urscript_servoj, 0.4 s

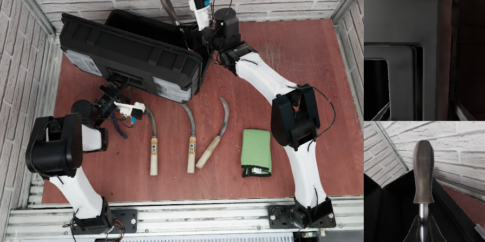R joints 24 139 116 7 -29 15, 592 49 189, 57 78 -26, 68 -63 -39, 11. L joints 5 116 34 86 45 88, 431 220 146, 77 -64 5, 4 -3 -100, 68. Camera 10 50 915, 33 1 -94, -3 -100 -2
servoj([0.4248, 2.4304, 2.0232, 0.1150, -0.4977, 0.2545]) # right
rq_move(226) # right
servoj([0.0816, 2.0211, 0.5896, 1.5090, 0.7783, 1.5315]) # left
rq_move(71) # left

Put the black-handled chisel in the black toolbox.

servoj([0.4661, 2.7457, 2.5143, -0.1260, -0.6637, 0.1237]) # right
rq_move(255) # right
servoj([0.0818, 2.0360, 0.5921, 1.5494, 0.7794, 1.5284]) # left
rq_move(164) # left
